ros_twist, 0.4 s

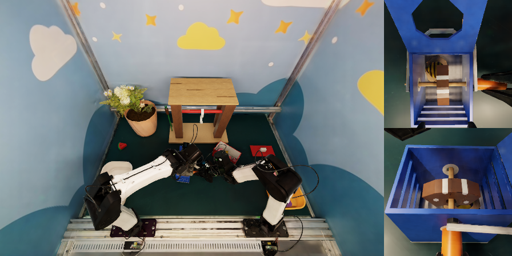R 259 14 51, 12 86 -50, 99 -14 0, 15. L 246 79 139, 39 -7 -92, -16 -99 1, 32. Camera -105 57 884, 64 -2 -77, 0 -100 2

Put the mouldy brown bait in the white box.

right_twist: {linear: {x: 0.000, y: 0.000, z: 0.000}, angular: {x: 0.00, y: 0.00, z: 0.00}}
right_gripper: {position: 0.000}
left_twist: {linear: {x: -0.017, y: 0.002, z: 0.000}, angular: {x: 0.01, y: 0.03, z: 0.01}}
left_gripper: {position: 0.032}
